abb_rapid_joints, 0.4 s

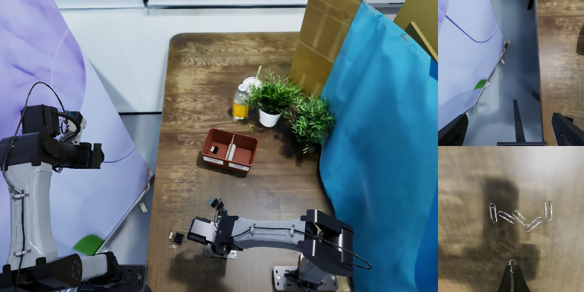R joints 75 94 55 -45 0 79, 76 -25 44, 2 11 -99, -7 -99 -11, 5. L joints 12 77 97 -84 5 11, 274 352 312, 46 0 -89, 0 -100 0, 92. Camera -111 -20 965, 55 -1 -84, 0 -100 1
T_ROB_R: MoveAbsJ [74.8,94.2,55.2,-44.6,-0.3,79.1], vmax, fine, tool0;
T_ROB_R: g_MoveTo 5.2;
T_ROB_L: MoveAbsJ [12.2,76.6,97.1,-83.6,5.4,11.0], vmax, fine, tool0;
T_ROB_L: g_MoveTo 91.9;

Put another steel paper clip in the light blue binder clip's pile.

T_ROB_R: MoveAbsJ [74.8,92.4,55.2,-44.6,-0.3,79.0], vmax, fine, tool0;
T_ROB_R: g_MoveTo 0.0;
T_ROB_L: g_MoveTo 92.2;
